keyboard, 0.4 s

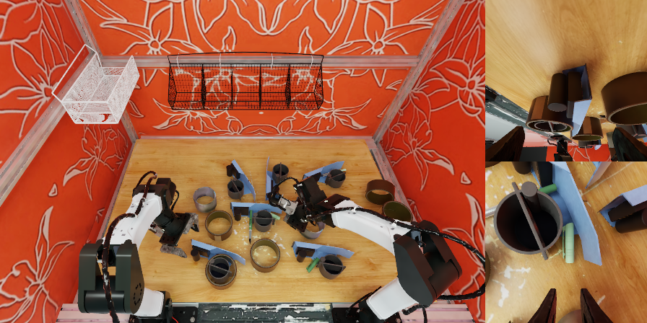R 160 830 433, -36 87 33, 45 -14 88, 25. L -168 801 330, 39 91 -13, 31 0 95, 88. Camera 894, 0 77 64, 100 0 0

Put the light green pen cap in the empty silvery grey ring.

R> x1
